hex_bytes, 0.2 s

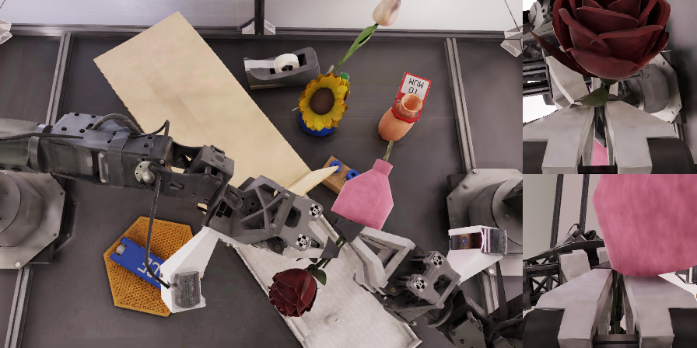R 100 456 70, -74 -17 65, -14 99 9, 0. L 77 448 52, 83 43 -35, -38 90 21, 0. Camera 773, 1 95 30, 100 -1 0

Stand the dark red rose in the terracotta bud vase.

8087FE7FF800800800FFF800800800800800800FFF
